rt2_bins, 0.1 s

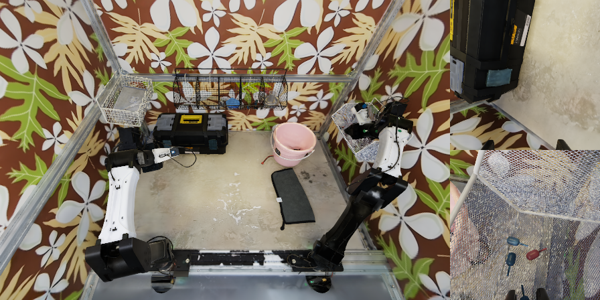R 491 -512 271, 68 12 -73, 19 -98 2, 12. L 337 334 277, 64 -12 -76, -76 -21 -61, 44. Camera -116 65 882, 63 0 -78, 0 -100 0

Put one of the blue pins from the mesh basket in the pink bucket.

0 128 128 127 128 128 128 226 128 128 128 128 128 128 132
